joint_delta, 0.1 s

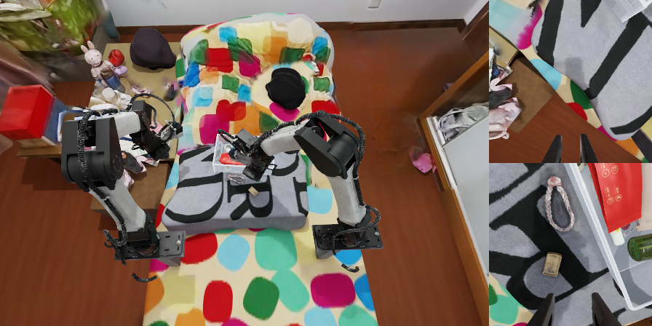R joints 47 122 68 -28 1 -11, 266 -33 106, 11 8 -99, 84 -53 5, 34. L joints 3 104 59 -39 10 53, 326 300 174, 12 -16 -98, -77 -64 1, 16. Camera -174 21 996, 48 -2 -88, -4 -100 0

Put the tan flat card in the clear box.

R527462445553503578501 L500500500500500500501
